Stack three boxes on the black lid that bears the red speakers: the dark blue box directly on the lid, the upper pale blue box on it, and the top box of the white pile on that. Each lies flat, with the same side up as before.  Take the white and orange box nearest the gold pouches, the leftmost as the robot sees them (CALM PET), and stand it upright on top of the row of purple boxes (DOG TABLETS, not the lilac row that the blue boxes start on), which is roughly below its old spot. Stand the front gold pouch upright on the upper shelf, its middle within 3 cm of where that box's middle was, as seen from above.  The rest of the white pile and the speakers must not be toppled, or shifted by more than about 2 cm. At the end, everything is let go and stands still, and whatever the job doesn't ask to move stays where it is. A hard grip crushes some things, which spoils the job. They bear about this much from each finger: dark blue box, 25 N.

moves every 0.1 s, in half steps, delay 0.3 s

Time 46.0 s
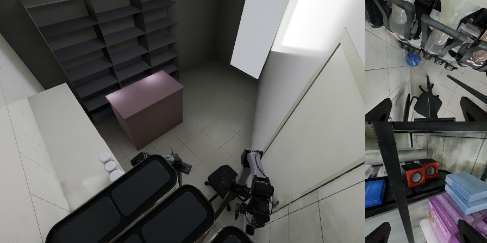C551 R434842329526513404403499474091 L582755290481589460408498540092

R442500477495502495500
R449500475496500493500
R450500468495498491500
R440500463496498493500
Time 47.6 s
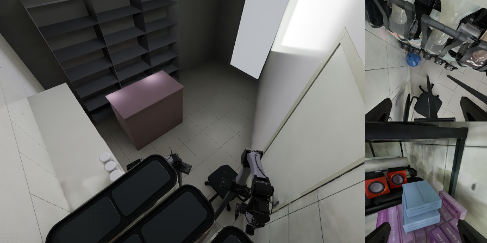C551 R406841314526506404403501474091 L582755290481589460408498540092

R505512495502498491500
R503510497502498493500
R503508495
R503508495
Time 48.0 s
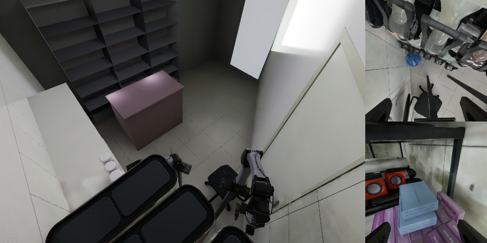C551 R405841313527506404404503473091 L582755290481589460408498540092

R503508495
R503508497
R502506499
hold
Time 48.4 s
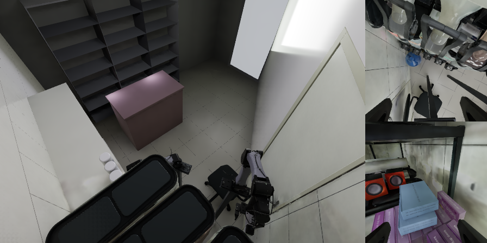C551 R405842312527505404404504473091 L582755290481589460408498540092

hold
hold
R505502482502502501500
R511506466505504503500
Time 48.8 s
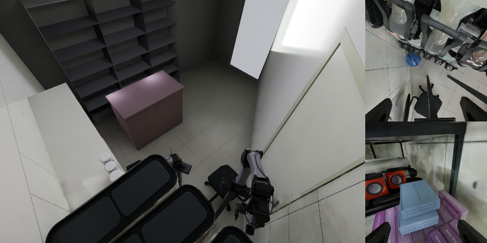C551 R405843312528506404404505473091 L582755290481589460408498540092

R518510452505506503500
R517512448507508504500
R510512452505512505500
R502512456507514509500
R498512461505516509500
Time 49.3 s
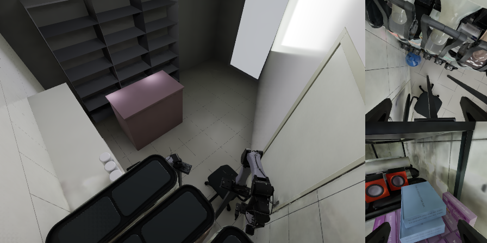C551 R409843307530507405405507471091 L582755290481589460408498540092

R494508464505516509500
R493508469503514510500
R492506471503514510500
R488502480501512510500
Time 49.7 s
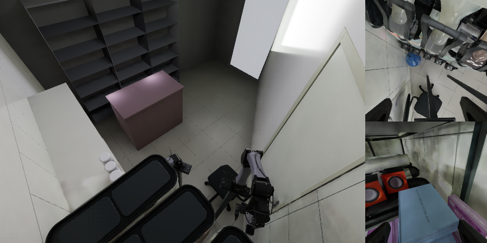C551 R413845300529510405404508472091 L582755290481589460408498540092

R484498488499512511500
R482496495499510511500
R482494497499510511500
R483494498498508509495
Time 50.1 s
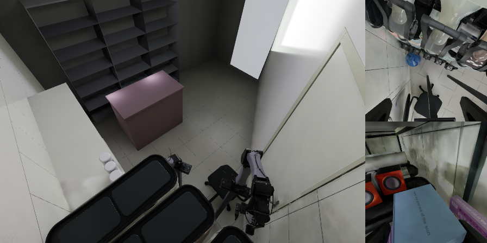C551 R414847297527513404404508474091 L582755290481589460408498540092

R485494498496508509495
R487494497496506509489
R489494499498504507489
R494498500499502504489
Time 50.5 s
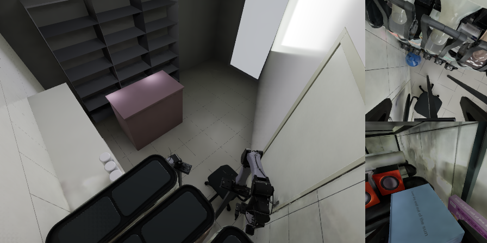C551 R413847296525514404403508476088 L582755290481589460408498540092

R496498501499502502495
R496498501499502502495
R498492501501500502495
R501486502500500500505
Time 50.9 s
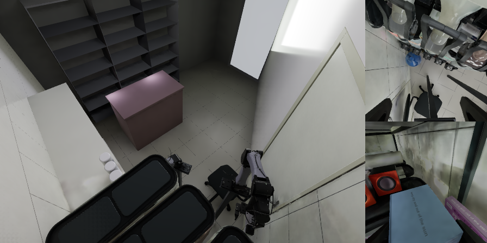C551 R412847296523513404403505478084 L582755290481589460408498540092

R507468502493496498500
R509450504487494497500
R509452504487494499500
R511460501489492499500
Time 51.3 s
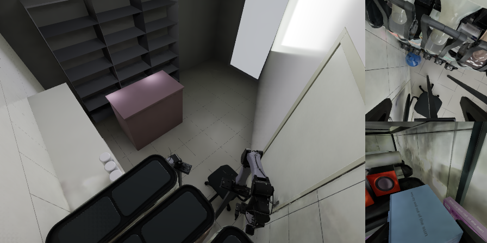C551 R412846296522513403402504479084 L582755290481589460408498540092

R513470503493492498500
R511476503497492497500
R511480503497492497500
R511484503499492496500
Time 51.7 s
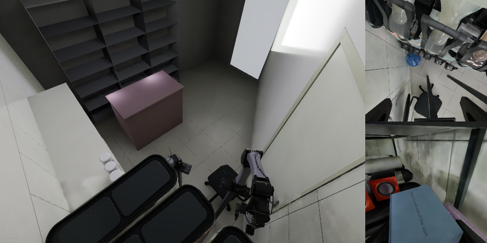C551 R412843296521509403402502479084 L582755290481589460408498540092

R509482502499494498500
R504484501
R499482498
R495480495
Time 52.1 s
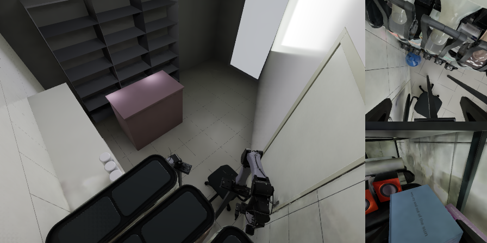C551 R413842296523508403403503477084 L582755290481589460408498540092

R495482495
R495492497
hold
R501508502
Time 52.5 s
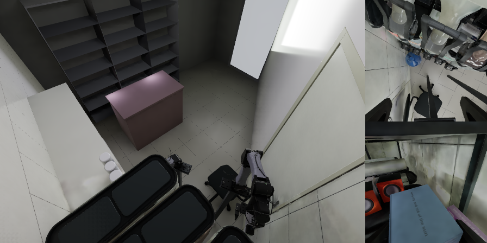C551 R413841296525507403403503475084 L582755290481589460408498540092

R501508502
R500506500
R500506500
R500504500
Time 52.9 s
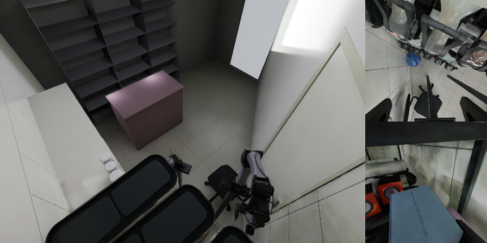C551 R413840296525507403403503475084 L582755290481589460408498540092

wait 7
R482500524498508501500
R461498548498514501500
R451496561499518502500
R457492576497516505500
R475488582496512509500
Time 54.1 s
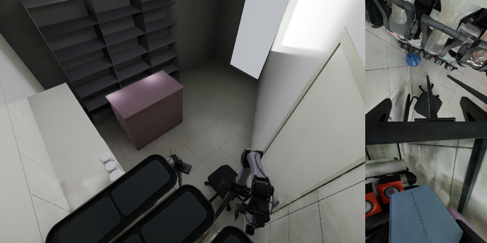C551 R413840297524508403403504476084 L582755290481589460408498540092

R493482572495506512500
R512474567494500514500
R525472568492494517500
R538472570492492517500
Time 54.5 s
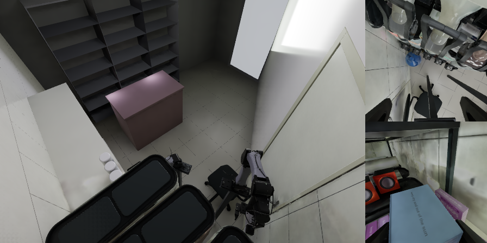C551 R407844308515510402401508486084 L582755290481589460408498540092

R545476573494492514500
R549480572495494512500
R553484571496494509500
R540486547496494509500
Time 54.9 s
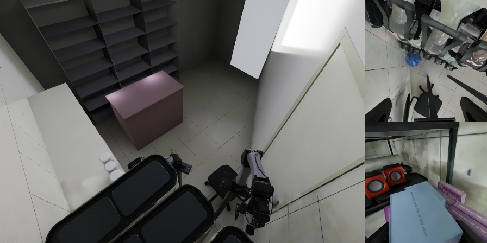C551 R411844322512510401401508489084 L582755290481589460408498540092

R544490546498496507500
R553492550499498504500
R563494557501500502500
R568496558501502502500
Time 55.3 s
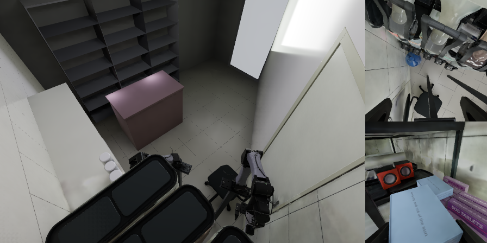C551 R418843332511511401401505490084 L582755290481589460408498540092

R571496555499502504500
R568496543499500504500
R569496541499500504500
R573496538
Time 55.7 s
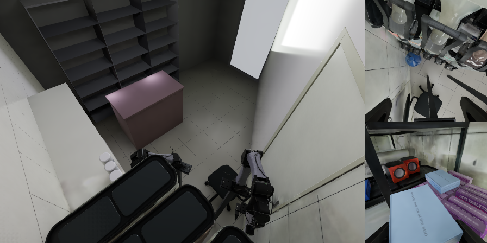C551 R427844341507514401400505493084 L582755290481589460408498540092

R566494529497498503500
R577496522498494501500
R585494514498490501500
R575492510498490499500
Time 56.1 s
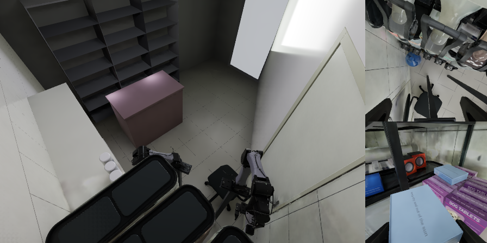C551 R437845348504517402400503496084 L582755290481589460408498540092

R579492495499484498500
R581492478501476498500
R566492478501478498500
R557490459502472501500
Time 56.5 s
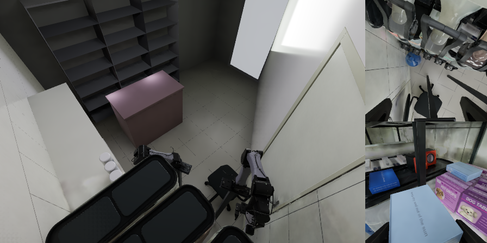C551 R447845350506519402400501494084 L582755290481589460408498540092

R548486447505470503500
R545482430505466503500
R536480420505468503500
R519484426504476501500
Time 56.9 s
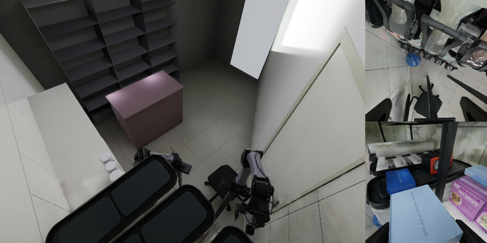C551 R458845345520521404402499480084 L582755290481589460408498540092

R517486425504482499500
R523486425505484495500
R530486427504484493500
R533496433506488492500
